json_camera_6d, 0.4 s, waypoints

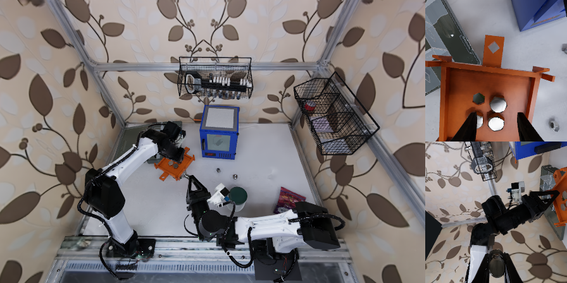R -73 137 643, -32 -78 54, -24 61 75, 15. L -172 76 891, 14 36 92, 92 30 -25, 45. Camera 895, -2 -63 -78
{"right": {"position": [-0.073, 0.137, 0.643], "rotation": [0.917, -0.109, 0.384, -0.242, 0.615, 0.751], "gripper": 0.015}, "left": {"position": [-0.172, 0.076, 0.891], "rotation": [0.369, -0.883, 0.291, 0.919, 0.301, -0.253], "gripper": 0.045}}

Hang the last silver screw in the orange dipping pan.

{"right": {"position": [-0.073, 0.137, 0.643], "rotation": [0.916, -0.111, 0.386, -0.242, 0.615, 0.751], "gripper": 0.000}, "left": {"position": [-0.161, 0.064, 0.765], "rotation": [0.165, -0.852, 0.497, 0.861, -0.122, -0.494], "gripper": 0.045}}
